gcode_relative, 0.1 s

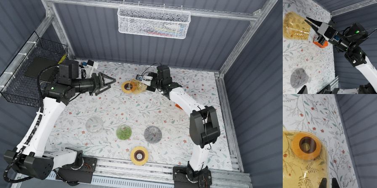R 465 -1 189, 53 67 -52, 80 -20 56, 7. L 300 143 353, 46 -79 -40, -6 -48 88, 61. Camera -124 -23 956, 54 3 -84, 10 -100 3

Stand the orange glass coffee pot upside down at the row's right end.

T1 G91 G1 X-5.1 Y-7.1 Z12.3 A4.4 B-2.6 C0.4 S0.0
T2 G91 G1 X3.9 Y-11.5 Z-2.0 A-2.7 B5.2 C0.0 S62.5
